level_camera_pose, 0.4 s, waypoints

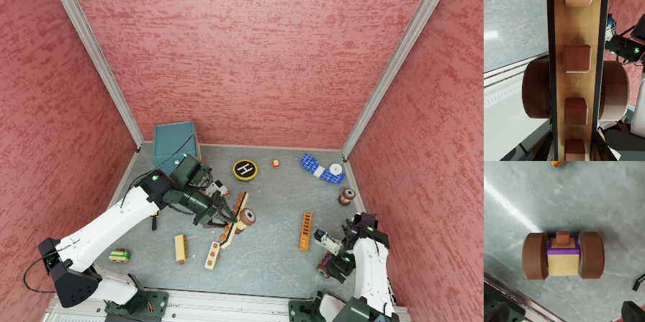R 338 805 203, 1 100 0, 72 0 69, 93. L -31 595 261, 78 57 -26, 62 -77 16, 31. Camera 896, 1 77 64, 100 -1 0
R585701301501600500572500569093 L492649315578557474562423516031

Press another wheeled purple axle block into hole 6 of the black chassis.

R584715300500600500572500569094 L492649315578557474562423516000
